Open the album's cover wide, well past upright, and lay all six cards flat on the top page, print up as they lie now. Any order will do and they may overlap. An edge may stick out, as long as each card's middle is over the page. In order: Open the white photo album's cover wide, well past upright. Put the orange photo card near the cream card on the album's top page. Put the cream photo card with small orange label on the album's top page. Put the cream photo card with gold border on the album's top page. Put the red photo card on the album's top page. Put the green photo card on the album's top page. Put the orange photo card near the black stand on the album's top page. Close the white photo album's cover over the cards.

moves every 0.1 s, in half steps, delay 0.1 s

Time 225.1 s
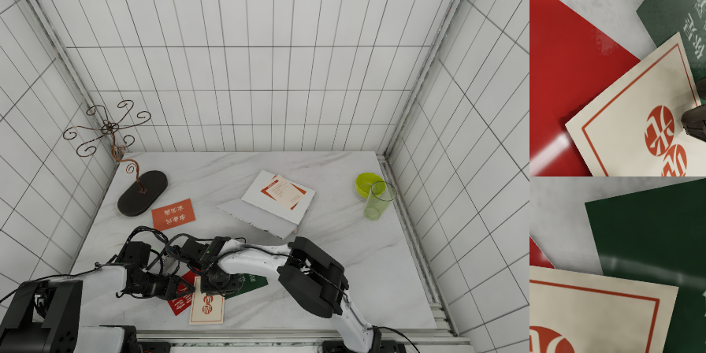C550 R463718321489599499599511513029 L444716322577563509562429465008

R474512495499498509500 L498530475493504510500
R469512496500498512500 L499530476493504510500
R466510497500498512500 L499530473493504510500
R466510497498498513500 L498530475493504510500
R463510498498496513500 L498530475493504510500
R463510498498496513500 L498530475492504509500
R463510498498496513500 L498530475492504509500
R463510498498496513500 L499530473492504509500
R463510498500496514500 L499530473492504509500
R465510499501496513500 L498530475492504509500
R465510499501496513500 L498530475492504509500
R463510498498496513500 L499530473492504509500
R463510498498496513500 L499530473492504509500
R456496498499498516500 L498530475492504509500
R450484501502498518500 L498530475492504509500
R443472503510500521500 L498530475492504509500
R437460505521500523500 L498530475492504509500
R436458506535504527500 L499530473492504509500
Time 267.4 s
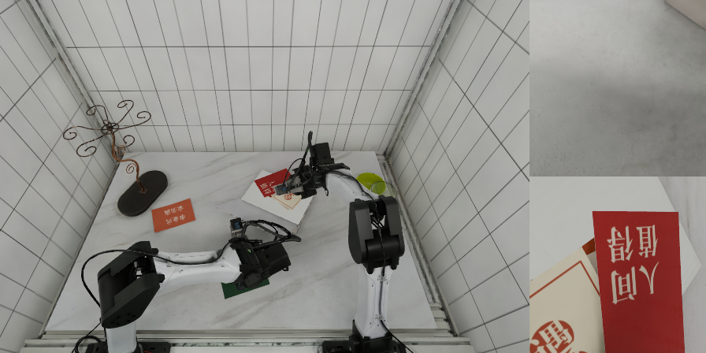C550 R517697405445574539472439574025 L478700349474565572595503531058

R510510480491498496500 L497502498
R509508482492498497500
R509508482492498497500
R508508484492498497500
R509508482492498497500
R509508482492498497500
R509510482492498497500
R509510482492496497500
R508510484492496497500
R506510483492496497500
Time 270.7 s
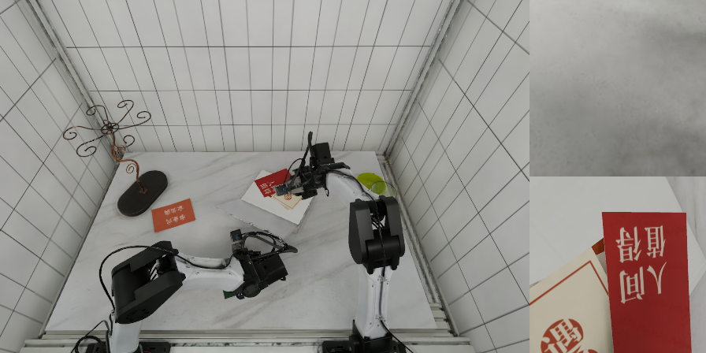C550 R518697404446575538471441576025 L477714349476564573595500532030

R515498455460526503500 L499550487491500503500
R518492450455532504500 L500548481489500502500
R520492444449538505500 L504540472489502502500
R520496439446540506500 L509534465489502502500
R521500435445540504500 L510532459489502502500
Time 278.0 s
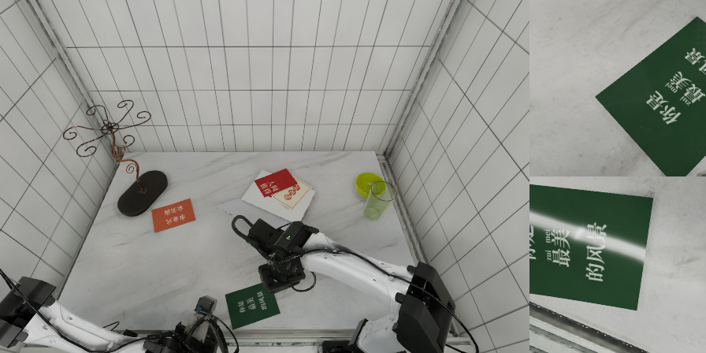C550 R504692315486599497591514538030 L465697297530563571592501460007

R505506496
R505506496
R504504498
R504504498
R504504498
R503526499 L506518509
R501550498 L514538519
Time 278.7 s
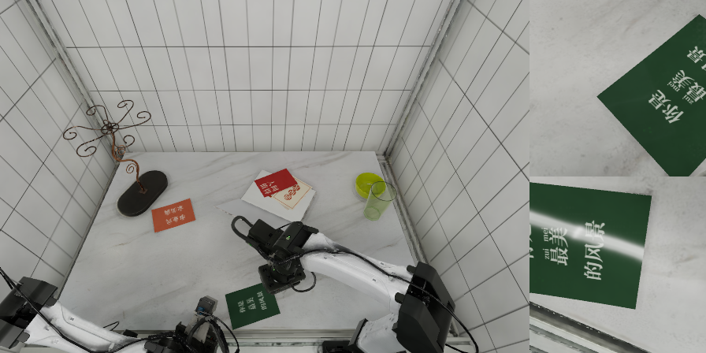C550 R504693315487599497591513538030 L465698297529563572592503460007

R501578498 L519560526
R497594501498502499500 L526570529
R490582505 L535560520495504492500
R485574509504502505500 L538552511494504487500
R481570511505504508500 L540548505493506486500
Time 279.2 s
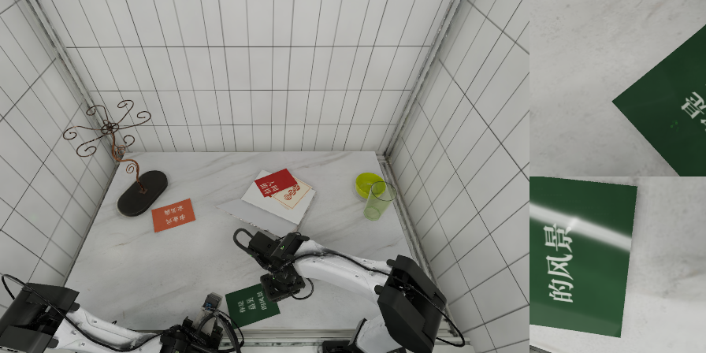C550 R506706314492599493592510538030 L465709304524563574592509462007

R486562507504502505500 L533542497492504487500
R488552507 L525536495493504488500
R491536506 L521530490490504489500
R495530504 L512530489490504493500
R502528501 L503536485486504500500
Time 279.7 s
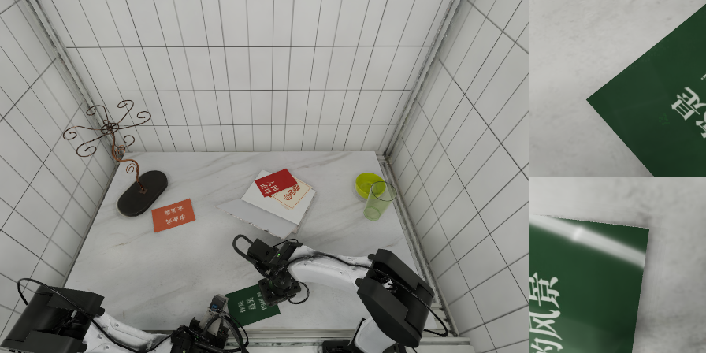C550 R504716315490599495592511537030 L467717305527562574592507460007

R507528497499502497500 L496540481481504504500
R509524497 L494542480480504506500
R509520497 L491544477478506507500
R508514495 L500542478477506506500
R508514495 L509538479476506504500
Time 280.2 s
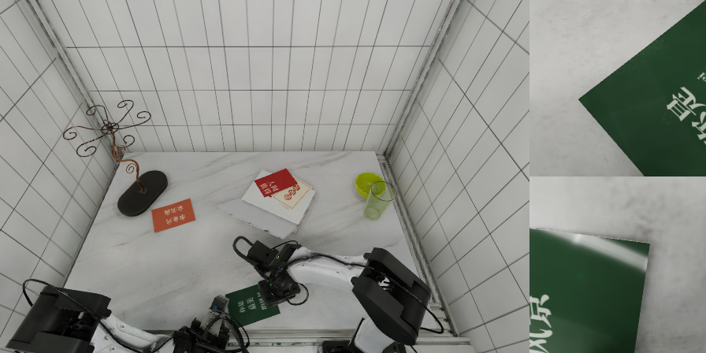C550 R504718315490599495592511537030 L468717305528561574592506461007

R508514495 L518536480477506502500
R508514495 L528534480477508499500
R508514495 L533530479475508498500
R508514495 L539528477476508496500
R508514495 L537526476476508496500
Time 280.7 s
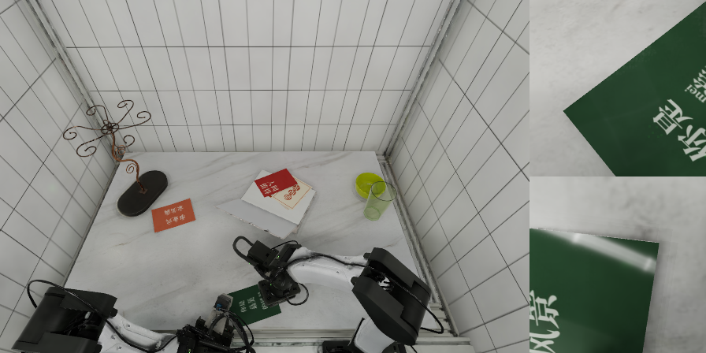C550 R504718315490599495592511537030 L472717306529561574592504461007

R505514496 L534524477477508495500
R498512496499500502500 L527524477479508496500
R492510495498498503500 L527524477477508495500
R484510495497498508500 L525524476477508495500
R484510495497498508500 L525524476477508495500
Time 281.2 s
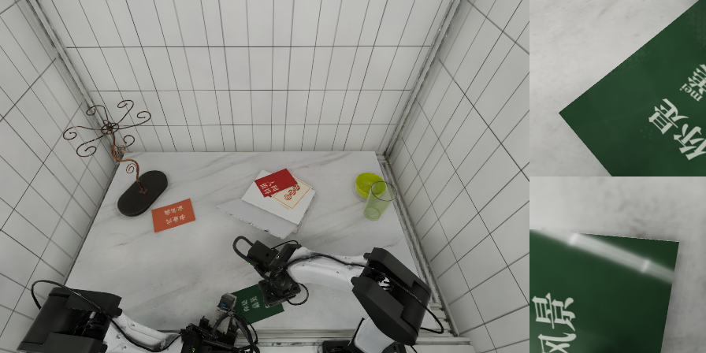C550 R505718315490599496592510537030 L474717306529561574592504461006

R477508495498498511500 L525524476477508495500
R473506494497498512500 L524524475477508495500
R468506494497498515500 L524524475477508495500
R468506494497498515500 L524524475477508495500
R467506495497498515500 L524524475476508494500
R468506494497498515500 L524524475476508494500
R468506494497498515500 L524524475476508494500
R468506494497498515500 L524524475476506494500
R468506494497496515500 L524526475476506494500
R468504494497496515500 L524526475476506494500
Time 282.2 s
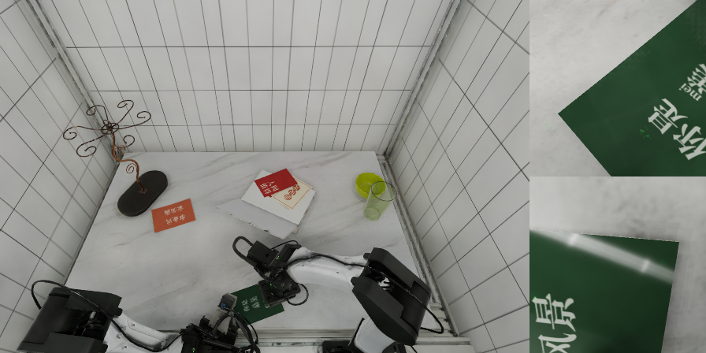C550 R505718315491599496593510537030 L474717306529561574592505460006

R468506494497496515500 L524524475476506494500
R463496495496496517500 L524524475476506494500
R457488493498494518500 L524526475476506494500
R451478494506492523500 L524524475476506494500
R447470497516492527500 L524526475476506494500
R447466497526496536500 L524526475476506494500
R446462498537502543500 L524524475476506494500
R444464502537512550500 L524524475476506494500
R440464508534520553500 L524524475476506494500
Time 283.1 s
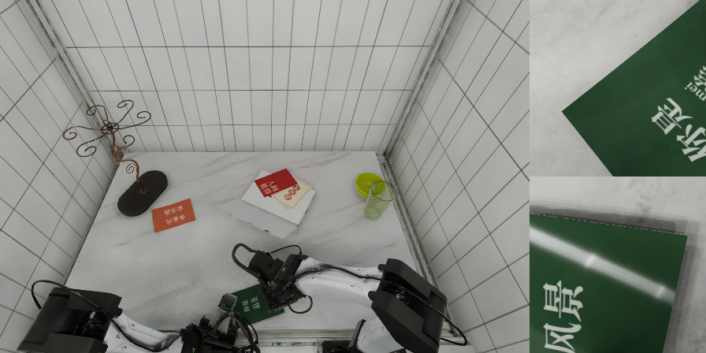C550 R505716314487599510591508540031 L474717306529561574592505460006

R440460511524522559500 L524524475476506494500
R440452511515520562500 L524524475476506494500
R444444509503512564500 L520526477477506495500
R446440506496504564500 L519526479477506495500
R450440501491498566500 L513528480479506496500
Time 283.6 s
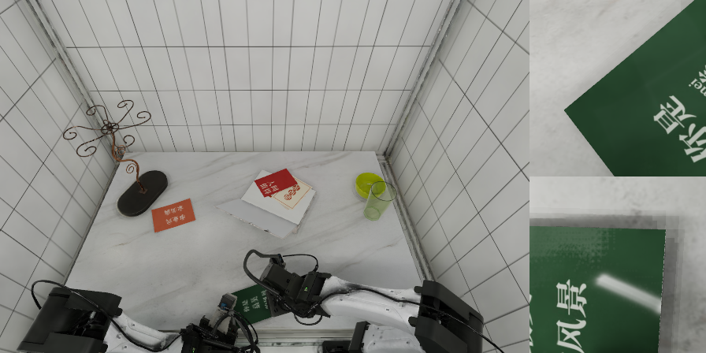C550 R505712314469592524593523530031 L474717306529561574592504460006

R453442491487492563500 L509528482479506499500
R455446488485490564500 L508528481481506500500
R458450487483490563500 L505528482481506500500
R463456488483492563500 L505528482483506501500
R467458488484494561500 L502528482483506501500
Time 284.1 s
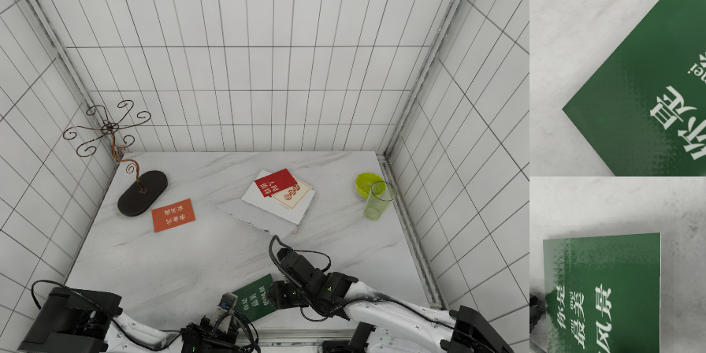C550 R501704314442579518581554524031 L474718307530561573592503460006

R466458490486494562500 L502528482483506501500
R465454491488494562500 L501528484482506502500
R467456495492494552486 L501528484482506502500
R472456496497492541486 L499528483482506502500
R477460499502492530482 L499528483483506504500
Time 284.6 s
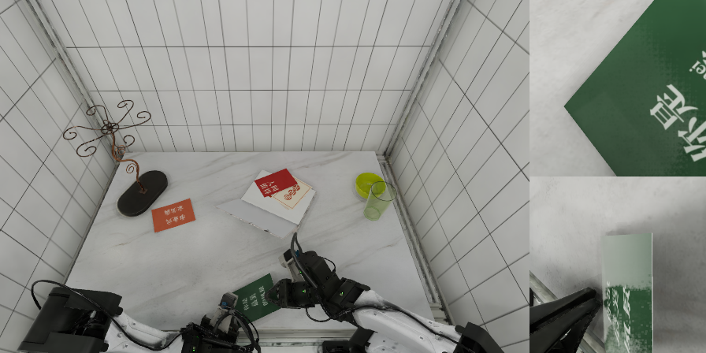C550 R499702312423562511563576516021 L475718307530561573592503460006

R482468498503494521489 L499528483482506502500
R488478497504494517500 L499528483482506502500
R491482499503496514500 L498528482482506502500
R491484499504496512500 L498528482483504501500
R493486500504496512500 L498528482483504501500
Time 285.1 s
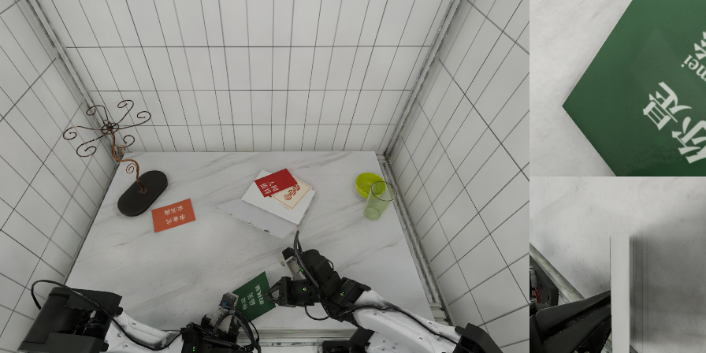C550 R497699312419557510558580515003 L475718307530561573592503460006

R493482500505496510496 L496524481484504502500
R496478499505496510500 L495518482484504502500
R497460501504496512500 L483492482486504503500
R498440503506494513500 L475466484487502501500
R501422503506494513500 L468438484491500499500
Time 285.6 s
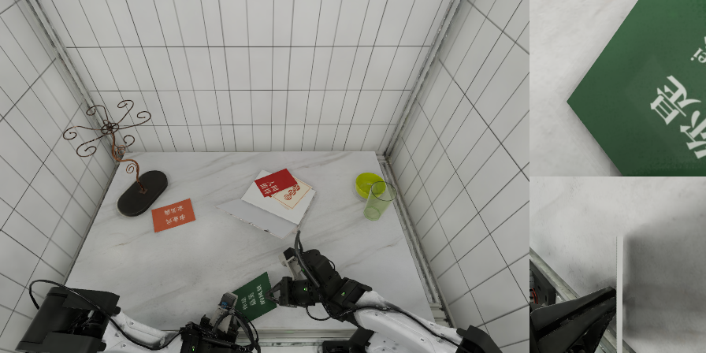C550 R498699313419558510559580514001 L473717306529563572591504459006

R504418505507494512500 L467422485497498498500
R506440499505492508500 L474438488
R506462494502492504500 L478456493
R504482491501492503500 L482480498
R500486493502492504500 L492490497
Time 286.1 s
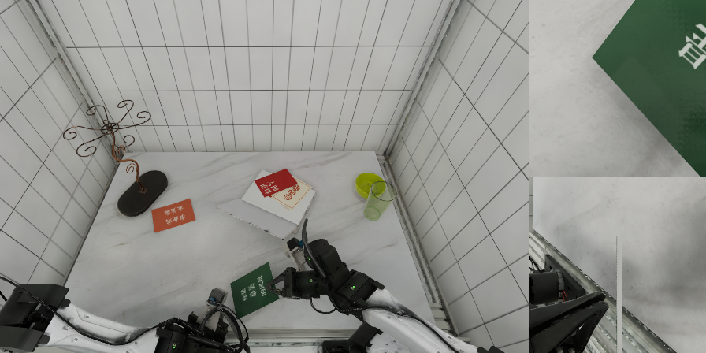C550 R499688314417555511556581515001 L468705305529564571591504459006

R496482495505494508500 L502490497499498494500
R494478498508494510500 L508488495498498489500
R493478500508494510500 L510488495498498489500
R493478500508494510500 L510488495498498489500
R493480500506494509500 L510488495498498489500
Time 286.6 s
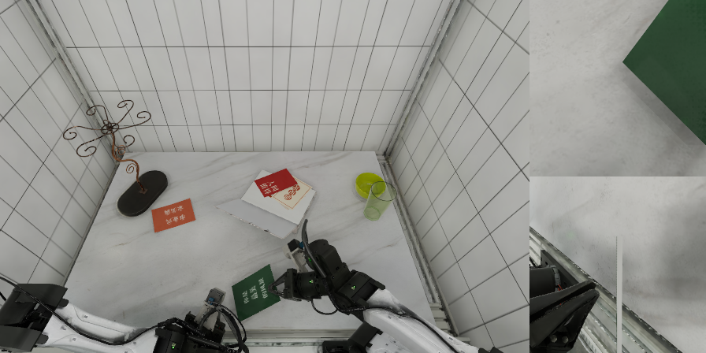C550 R500689313418556510557581514001 L466706305527564572591508459006

R493480500506494509500 L512488496498498489500
R493480500508494510500 L512488496498498489500
R493480500508494510500 L513488494498498489500
R493480500508494510500 L513488494496498488500
R493480500508494510500 L513488494496498488500
R493480500506494509500 L513488494496498488500
R493482503507496507500 L513490494496498488500
R495484504506496506500 L513488494496498488500
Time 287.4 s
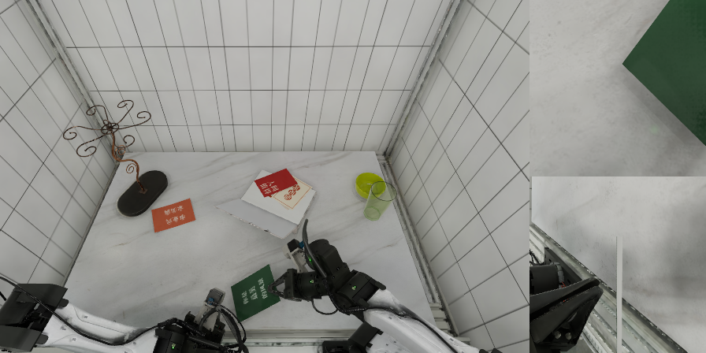C550 R499688313417555509556582515001 L466705305527564572591508460006

R495486504507498504500 L513488494496500488500
R495486504507498504500 L513488494497500491500
R495486504507498504500 L513490494497500491500
R497486505507498504500 L513490494497500491500
R494486506507498504500 L513490494497498491500
R495488504507498504500 L513490494497498491500
R495488504506498506500 L513490494497500491500
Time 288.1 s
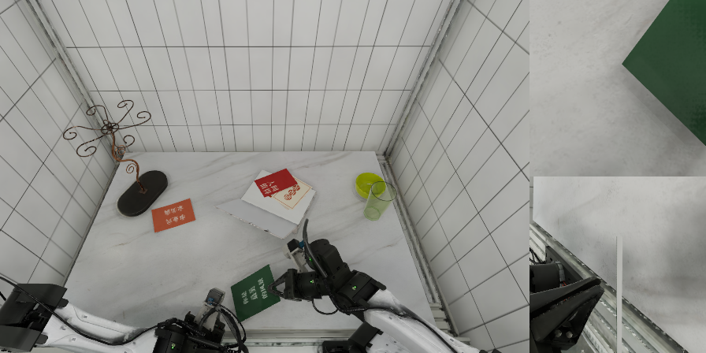C550 R499688313417555509555582515001 L466705305527564572591508460006

R495488504506498506500 L513490494496500488500
R495488504506498506500 L513490494496500488500
R495488504505498503500 L513490494496500488500
R495488504505498503500 L513490494497500491500
R497488505505500503500 L513492494497498491500
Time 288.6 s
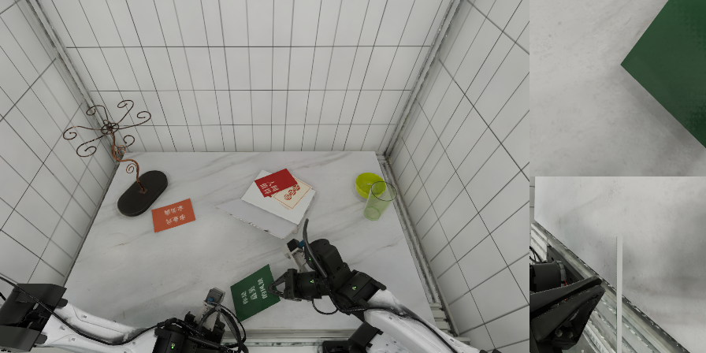C550 R499687313417554509555582516001 L466705305527564572591507460006

R495490504505498503500 L512492496497500491500
R497490505505500503500 L512492496497500491500
R502470523504506505500 L498492518497494491500
R508450543505514508500 L483492541497488491500
R514432559503520509500 L466494564497482493505
R516428563502520508500 L457498570495484497505
R518436560497520505500 L459502566494486498500
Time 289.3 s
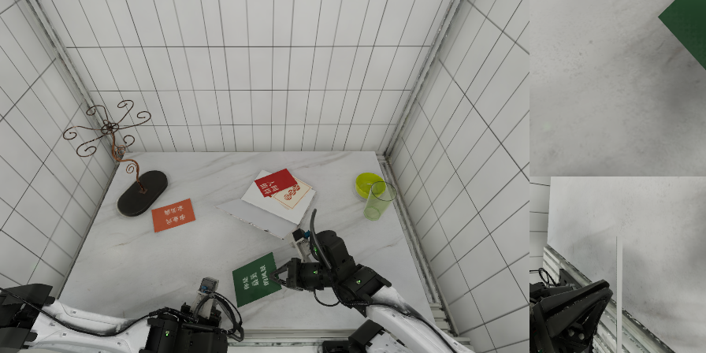C550 R501680320416551518553583514001 L462703313522562575595504469009

R513458539495514504500 L476504544494494498500
R514458538494516506500 L482504543495498497506
R516454541492518505500 L480504549495496497506
R519440555493522507500 L470502564496490495500
R514448545496518507500 L484500547496496495500
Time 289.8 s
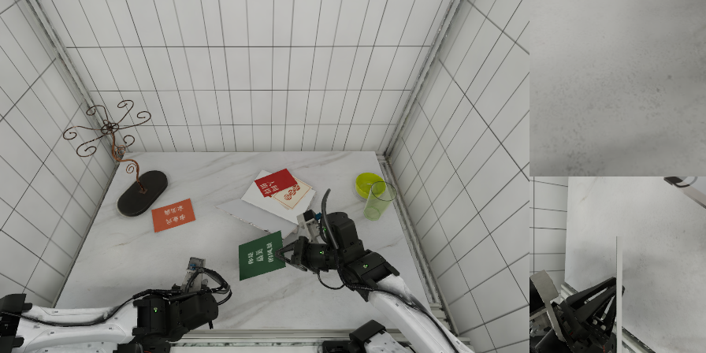C550 R505669331417549529552585507001 L452703326511563577598505482015

R514460545494516506500 L487500549496498495506
R517468551492518505500 L486498555497498493506
R521462566494520506500 L474496569498492492500
R517468551496516507500 L489498553498498492500
R517482554498514506500 L492498552498500492506
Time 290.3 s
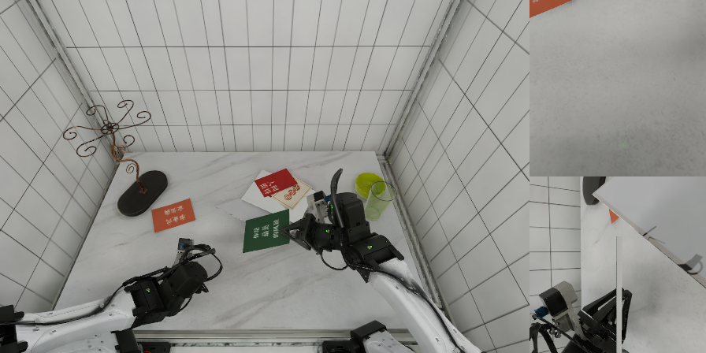C550 R508661342421547539550586500001 L443703338500564577600506495021

R519496562498512506500 L491496561498500492506
R521500581500514507500 L481490576502494489500
R516492568503510507500 L496484564505498489500
R513488568506510509500 L505476570507498486505
R516486575509510508500 L499472578509496487505
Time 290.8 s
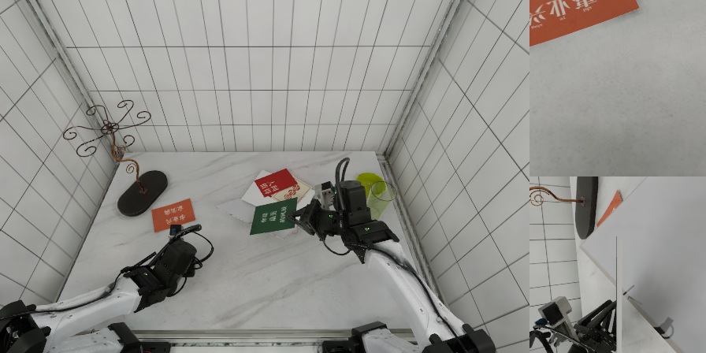C550 R513663354424548544549586491001 L434705348492567573600508504027

R520494590509512508500 L486472591509492487500
R517496573509510508500 L494474575509496487500
R515500569509510508500 L496474576509496487500
R515502572511512509500 L493474581510496488500
R520514582511514509500 L482474593509492489500
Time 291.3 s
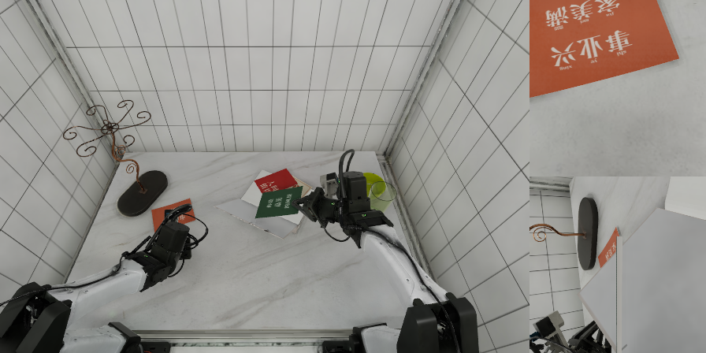C550 R517666367427546550546588488001 L428704360485568572599507513031

R516510570509512508500 L488474578509494489500
R515516565509514508500 L488474578511494490500
R514524566512516508500 L485476581511492490500
R521542574509520508500 L473478592511488490500
R522544562506518506500 L483478577511492490500
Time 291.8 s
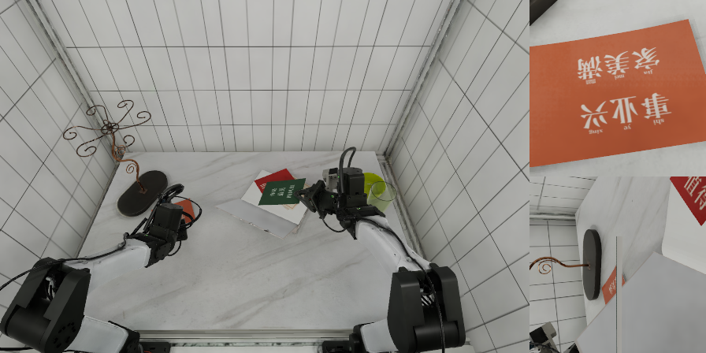C550 R520672379429542557542590486001 L420703373478568570597507524031

R525548561506520506500 L485478574511494490500
R524544566510522507500 L484478576511494490500
R527554572510524507500 L476480585508492491500
R524546559507522504500 L482484567507494493500
R524544559508522505500 L492488549507498493500
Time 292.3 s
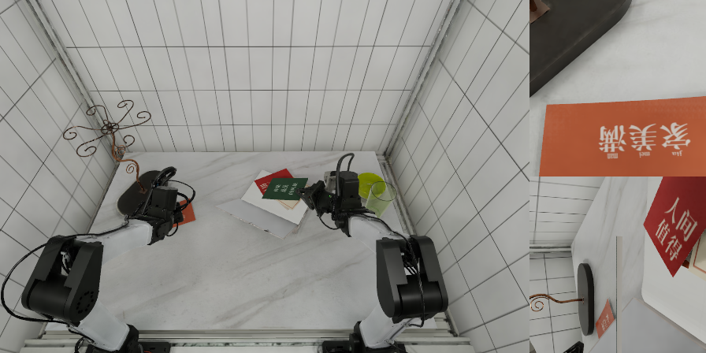C550 R523683390434540563537591482001 L413701386471567569594506534031

R523542560512522508500 L499492535504500493500
R523552563512522508500 L498494532504500493500
R516566553508520510500 L502494530504500493500
R506566542510516511500 L505494522504502493500
R501552532512512510500 L507494519504502493500
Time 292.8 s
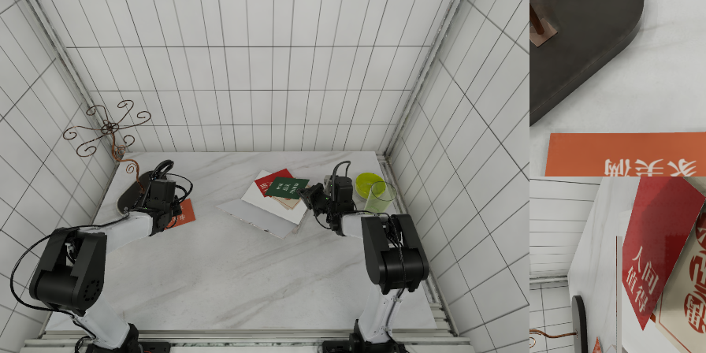C550 R525696399438536570532593480001 L411701390469567568593505536031

R499542521512510508500 L508494517504502493500
R502524516508508498514 L507494519507502493500
R500524507499506490507 L507494519507502493500
R501524503489504476511 L507494519507502493500
R501524503482504465505 L507494519507502493500
